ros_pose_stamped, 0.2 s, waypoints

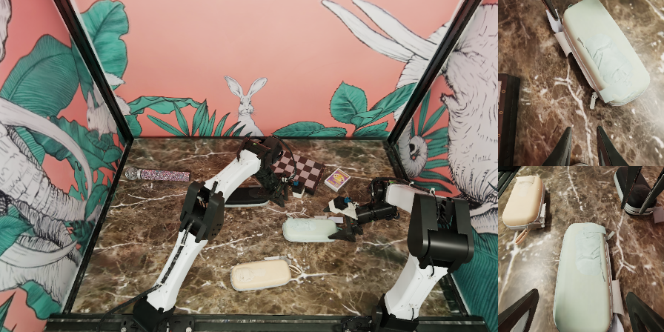R 297 -207 74, 1 82 -58, 100 -2 0, 92. L 379 -62 74, -22 -52 -82, -88 46 -5, 26. Camera -133 55 895, 63 0 -78, 1 -100 0
right_pose: {position: {x: 0.2970, y: -0.2069, z: 0.0744}, orientation: {x: -0.634, y: -0.622, z: -0.327, w: 0.324}}
right_gripper: {position: 0.0921}
left_pose: {position: {x: 0.3793, y: -0.0615, z: 0.0745}, orientation: {x: 0.487, y: -0.821, z: 0.175, w: 0.240}}
left_gripper: {position: 0.0264}

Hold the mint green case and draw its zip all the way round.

right_pose: {position: {x: 0.2970, y: -0.2068, z: 0.0744}, orientation: {x: -0.634, y: -0.622, z: -0.327, w: 0.324}}
right_gripper: {position: 0.0932}
left_pose: {position: {x: 0.3713, y: -0.0545, z: 0.0590}, orientation: {x: 0.492, y: -0.825, z: 0.144, w: 0.241}}
left_gripper: {position: 0.0260}
